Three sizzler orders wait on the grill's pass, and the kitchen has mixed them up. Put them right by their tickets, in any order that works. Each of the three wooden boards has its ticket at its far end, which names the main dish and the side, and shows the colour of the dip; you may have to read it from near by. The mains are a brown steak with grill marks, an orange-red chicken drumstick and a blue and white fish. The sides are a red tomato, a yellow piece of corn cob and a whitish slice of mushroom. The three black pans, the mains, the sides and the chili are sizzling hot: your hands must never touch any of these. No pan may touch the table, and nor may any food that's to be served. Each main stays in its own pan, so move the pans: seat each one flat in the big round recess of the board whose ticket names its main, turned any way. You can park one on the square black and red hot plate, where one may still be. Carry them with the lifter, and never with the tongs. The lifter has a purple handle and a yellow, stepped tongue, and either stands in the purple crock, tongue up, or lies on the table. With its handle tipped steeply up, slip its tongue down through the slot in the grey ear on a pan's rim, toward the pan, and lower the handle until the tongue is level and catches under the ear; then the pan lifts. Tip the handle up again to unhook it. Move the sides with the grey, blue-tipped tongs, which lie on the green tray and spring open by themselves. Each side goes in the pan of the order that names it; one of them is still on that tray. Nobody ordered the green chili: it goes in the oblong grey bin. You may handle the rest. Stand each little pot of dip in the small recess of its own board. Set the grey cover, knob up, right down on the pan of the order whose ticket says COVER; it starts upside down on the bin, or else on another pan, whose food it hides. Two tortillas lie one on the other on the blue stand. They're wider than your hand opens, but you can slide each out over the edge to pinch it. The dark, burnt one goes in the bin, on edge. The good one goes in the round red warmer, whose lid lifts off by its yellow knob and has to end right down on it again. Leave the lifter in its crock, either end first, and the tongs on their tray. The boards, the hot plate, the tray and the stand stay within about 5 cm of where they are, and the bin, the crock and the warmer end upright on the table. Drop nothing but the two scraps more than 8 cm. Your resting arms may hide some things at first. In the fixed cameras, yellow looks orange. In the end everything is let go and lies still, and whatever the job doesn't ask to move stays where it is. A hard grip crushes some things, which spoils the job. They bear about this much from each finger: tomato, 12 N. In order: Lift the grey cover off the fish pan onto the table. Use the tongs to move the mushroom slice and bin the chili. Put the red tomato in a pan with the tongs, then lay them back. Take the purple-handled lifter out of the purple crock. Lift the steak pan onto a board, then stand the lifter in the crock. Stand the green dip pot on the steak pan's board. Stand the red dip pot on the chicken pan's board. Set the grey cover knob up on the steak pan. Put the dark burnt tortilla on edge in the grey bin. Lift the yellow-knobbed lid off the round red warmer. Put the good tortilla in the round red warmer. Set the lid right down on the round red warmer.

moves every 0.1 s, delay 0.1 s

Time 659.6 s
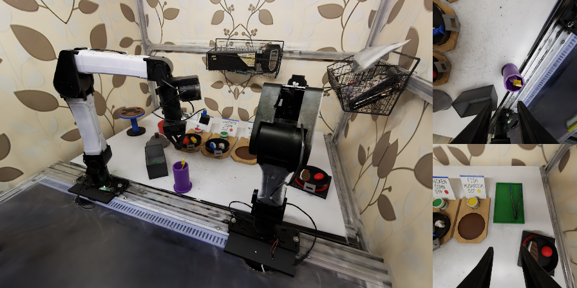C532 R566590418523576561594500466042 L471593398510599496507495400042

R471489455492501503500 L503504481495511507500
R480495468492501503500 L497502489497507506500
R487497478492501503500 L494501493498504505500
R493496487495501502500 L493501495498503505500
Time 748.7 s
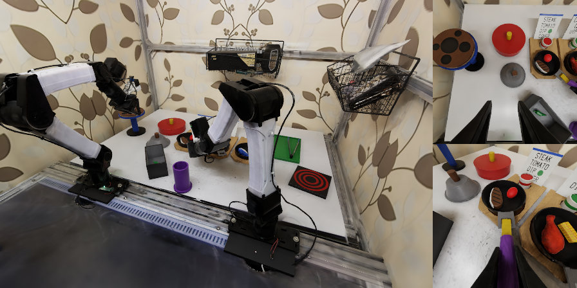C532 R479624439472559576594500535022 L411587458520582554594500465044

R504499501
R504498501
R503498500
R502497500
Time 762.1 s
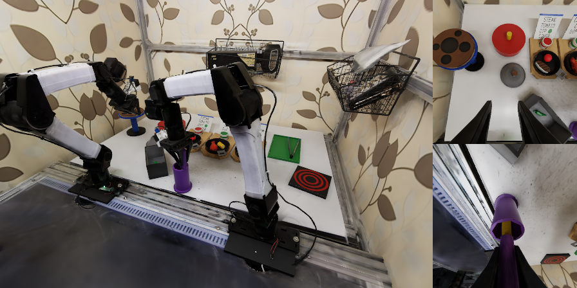C532 R473605389513599490560500580022 L411587458520582554594500465044

R493516507502500501509
R495508505
R496501504
R497500503
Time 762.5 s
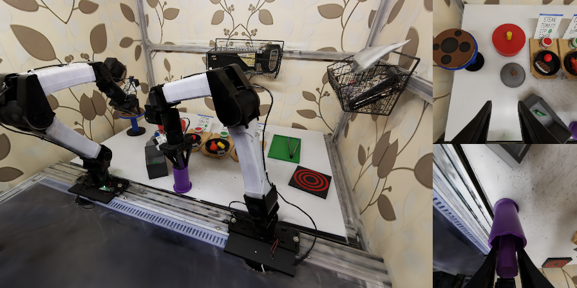C532 R471609390513599491560500580032 L411587458520582554594500465044

R498499501
hold
R502499499
R503499499
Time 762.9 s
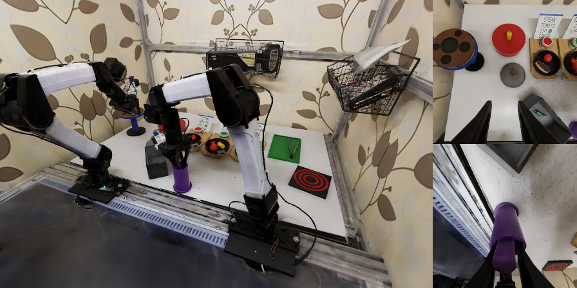C532 R470609391511599492560500580032 L411587458520582554594500465044

R503499499
R503499499
R503499499
R503499499
R502499499
R502499499
R501499499
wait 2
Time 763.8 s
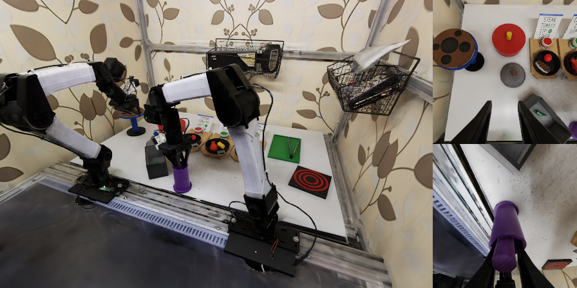C532 R471609391512599492560499580032 L411587458520582554594500465044

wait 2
R500491500502500504500 L504501501500501500500
R499483500504500507500 L509502502
R499474501508500511500 L521505504500503500500
R497467502511500515500 L532508508500503500500
R499462504514501518500 L546513512500503500526
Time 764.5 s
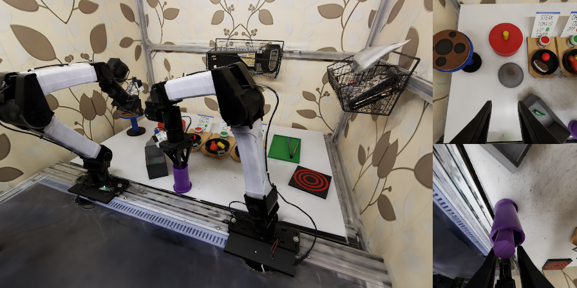C532 R472605390508600494560499580032 L416588458521583552592500461044

R501460506515503520500 L555515516500502500526
R519464510517511517500 L563516520501502500514
R536468514517519514500 L568514524502501499500
R556473518518528511500 L572509527503501498500
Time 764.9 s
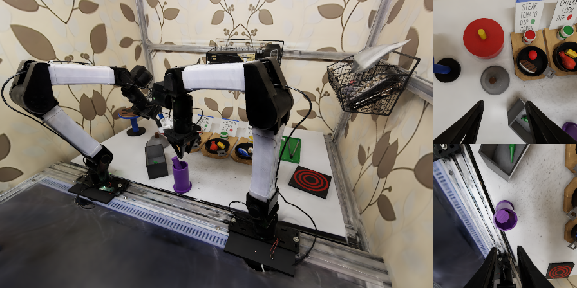C532 R477594389493599508563499577032 L435596459523586545588501452070

R566475521518533509500 L574506529504501497500
R571478521518536508500 L575507528504502496500
R573480522518536507500 L575509526503502497500
R574485521518536505500 L575511523503503497500
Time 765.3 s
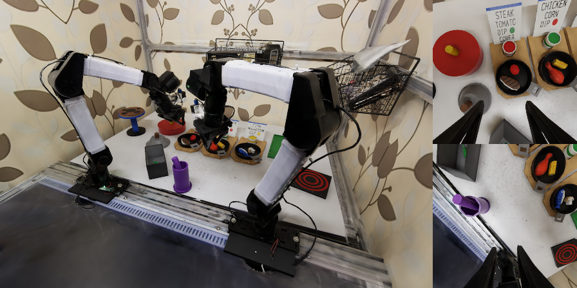C532 R500587392491596525586494551032 L459602466526587543584501446070

R575487521518536505500 L576512522502504498500
R575491522519535504500 L575513521501504498500
R576493523520535504500 L575515521501505499500
R571498525518531503500 L569516518500505500500
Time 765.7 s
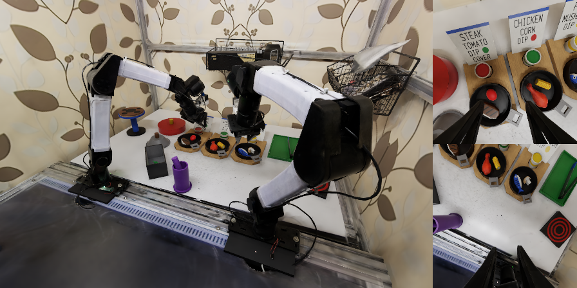C532 R527586395503592540599493509032 L484607472530586541581501441070

R567500528516527502500 L562517514499505501500
R554498528515520502500 L549516509498504502500
R544495527516515502500 L538516506497503503500
R529492524515508501500 L524515501497502503500
